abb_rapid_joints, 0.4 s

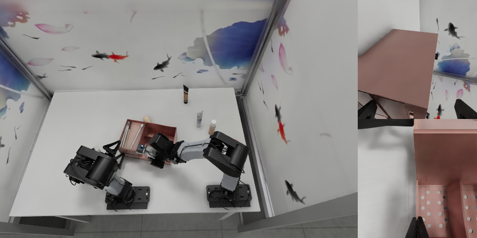R joints 61 98 44 2 -10 -13, 164 136 39, 14 63 -77, 98 -21 0, 3. L joints 68 84 24 -60 74 27, 190 269 101, 84 -48 -23, 24 -4 97, 95. Camera -191 -20 990, 52 1 -85, -2 -100 -2
T_ROB_R: MoveAbsJ [61.4,97.5,44.3,1.7,-10.1,-13.0], vmax, fine, tool0;
T_ROB_R: g_MoveTo 3.1;
T_ROB_L: MoveAbsJ [68.2,84.5,23.8,-60.1,74.3,26.5], vmax, fine, tool0;
T_ROB_L: g_MoveTo 94.6;

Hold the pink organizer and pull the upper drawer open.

T_ROB_R: g_MoveTo 0.0;
T_ROB_L: MoveAbsJ [68.4,85.9,24.6,-62.5,75.9,30.5], vmax, fine, tool0;
